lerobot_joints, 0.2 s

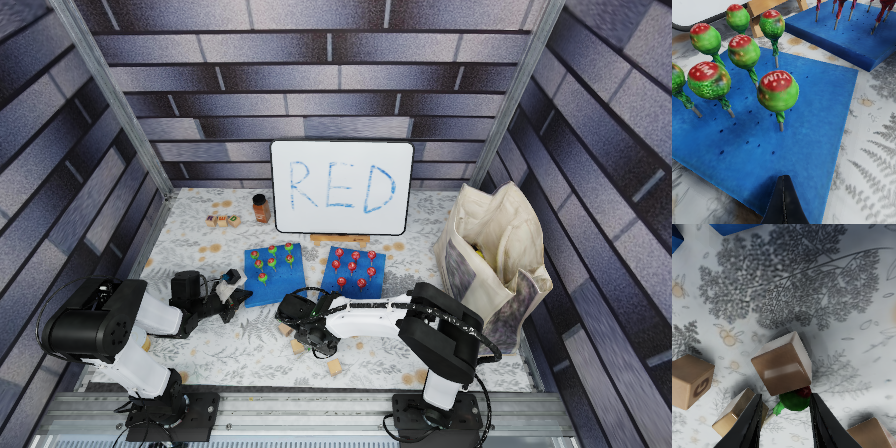R joints 65 97 55 -36 9 87, 162 -22 34, 22 11 -97, -37 -91 -19, 36. L joints -3 94 15 38 41 32, 292 181 30, 54 -68 -50, -80 -60 -4, 0. Camera -142 -76 873, 64 0 -77, 0 -100 0
{"right_j1.pos": 64.9, "right_j2.pos": 97.3, "right_j3.pos": 55.2, "right_j4.pos": -36.1, "right_j5.pos": 9.3, "right_j6.pos": 87.2, "right_grip.pos": 38, "left_j1.pos": -2.7, "left_j2.pos": 94.0, "left_j3.pos": 15.1, "left_j4.pos": 38.3, "left_j5.pos": 41.1, "left_j6.pos": 32.3, "left_grip.pos": 0}

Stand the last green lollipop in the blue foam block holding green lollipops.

{"right_j1.pos": 64.8, "right_j2.pos": 98.4, "right_j3.pos": 53.2, "right_j4.pos": -33.6, "right_j5.pos": 9.3, "right_j6.pos": 86.4, "right_grip.pos": 37, "left_j1.pos": -2.7, "left_j2.pos": 94.4, "left_j3.pos": 14.9, "left_j4.pos": 35.2, "left_j5.pos": 40.5, "left_j6.pos": 32.2, "left_grip.pos": 0}
